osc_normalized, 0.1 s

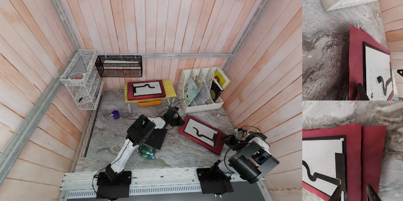R 188 -426 70, 52 24 -82, -49 -71 -51, 34. L 352 -182 35, 12 -85 -52, -33 -53 78, 13. Camera -104 103 896, 62 -4 -78, -4 -100 2

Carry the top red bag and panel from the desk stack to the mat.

[-0.014, -0.019, 0.004, 0.023, -0.063, -0.032, 0.38, 0.000, 0.000, 0.000, 0.000, 0.000, 0.000, 0.77]
